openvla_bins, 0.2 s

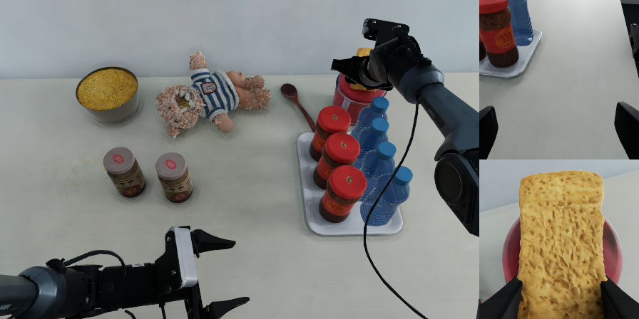R 281 -182 775, 18 -8 98, 96 25 -16, 44. L -9 179 558, 91 0 40, 23 81 -53, 89. Camera 702, 0 -55 -84

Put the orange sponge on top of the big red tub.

128 128 128 128 128 128 0 128 128 128 128 128 128 224
